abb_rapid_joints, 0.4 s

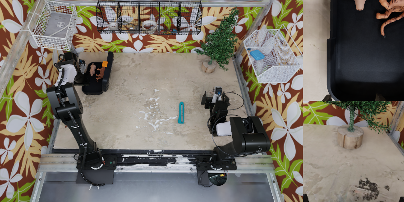R joints 2 85 11 62 12 -3, 355 -325 112, 96 -18 -22, -16 -98 10, 91. L joints 17 117 95 -51 4 15, 443 424 85, 28 2 -96, -1 -100 -2, 40. Camera -170 25 980, 48 0 -88, 0 -100 0
T_ROB_R: MoveAbsJ [1.6,84.8,10.7,61.8,12.4,-3.2], vmax, fine, tool0;
T_ROB_R: g_MoveTo 90.8;
T_ROB_L: MoveAbsJ [17.1,117.3,94.7,-50.7,3.8,15.0], vmax, fine, tool0;
T_ROB_L: g_MoveTo 39.9;

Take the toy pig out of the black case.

T_ROB_L: MoveAbsJ [17.0,119.2,94.6,-49.1,5.6,16.3], vmax, fine, tool0;
T_ROB_L: g_MoveTo 38.6;
